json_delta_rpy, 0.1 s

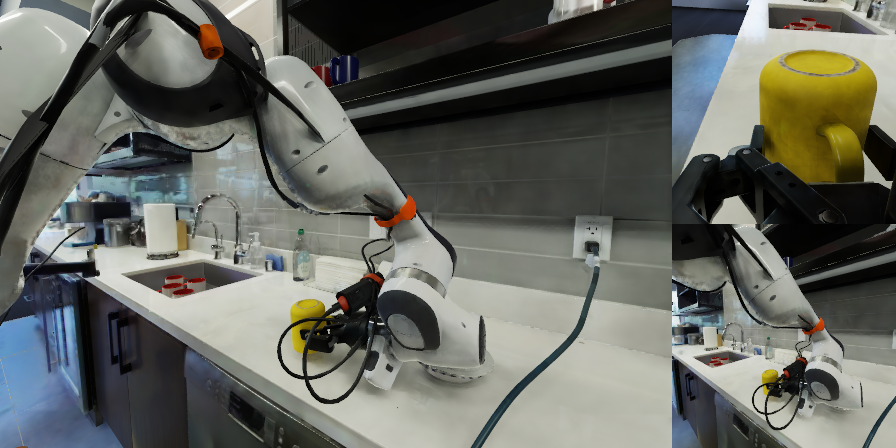R 509 4 72, -7 97 -23, 99 9 5, 76. Camera 109 -429 359, 73 67 -9, 68 -74 0

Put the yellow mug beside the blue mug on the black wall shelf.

{"arm": {"position": {"x": 4.5, "y": -2.4, "z": 27.9}, "rotation": {"roll": -2.1, "pitch": -6.4, "yaw": 0.2}, "grip": 0.41}}
